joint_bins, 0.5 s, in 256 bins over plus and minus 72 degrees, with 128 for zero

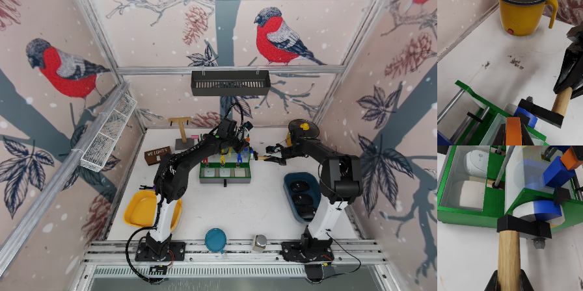R joints -1 108 78 -42 -47 -91, 402 -188 109, 21 73 -65, 95 0 31, 18. L joints -35 121 103 -20 22 16, 448 -82 175, 39 -72 -57, -88 -48 1, 14. Camera -150 55 848, 66 1 -75, 0 -100 -1

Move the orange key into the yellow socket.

128 128 128 128 128 128 14 128 129 151 105 129 129 17
